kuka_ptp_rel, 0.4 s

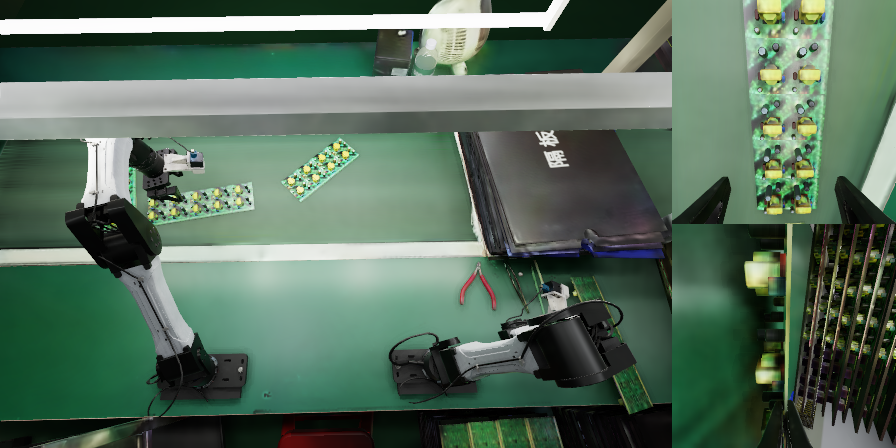R joints -77 104 15 68 6 -88, 71 -638 47, 11 -93 -36, 5 -35 93, 4. L joints 16 138 133 -88 10 97, 447 367 96, 1 -17 -99, -99 -16 2, 77. Camera 0 -38 859, 40 -1 -92, -2 -100 0

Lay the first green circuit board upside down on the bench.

R: PTP_REL {A1 0.10, A2 2.31, A3 -0.30, A4 2.83, A5 0.22, A6 0.05}
R: GRIP(52.5)
L: GRIP(78.1)
